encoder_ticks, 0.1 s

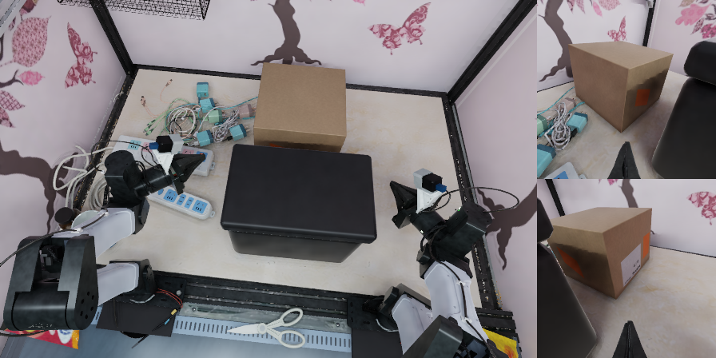R joints -27 54 14 19 -57 -15, 282 -286 162, 83 53 -20, 53 -85 -5, 0. L joints 7 70 16 44 57 2, 300 195 174, 63 -77 -11, -76 -64 10, 0. Camera -82 0 841, 46 3 -89, 10 -99 2
1746,2664,2205,2263,1399,1878,0,2125,2849,2231,2547,2697,2072,0

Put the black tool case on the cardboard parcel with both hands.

1703,2598,2212,2150,1257,1819,0,2139,2807,2218,2533,2836,2096,0
